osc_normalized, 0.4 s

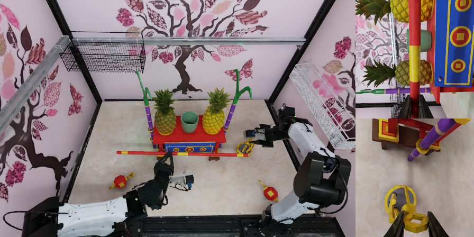R 357 -298 142, 33 49 -80, 93 -1 38, 32. L 221 90 237, 96 -27 -1, 0 3 -100, 11. Camera -118 65 880, 63 -1 -77, -1 -100 0

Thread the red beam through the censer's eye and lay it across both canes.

[-0.046, 0.007, 0.211, -0.001, -0.002, -0.004, 1.00, 0.000, 0.000, 0.000, 0.000, 0.000, 0.000, 1.00]
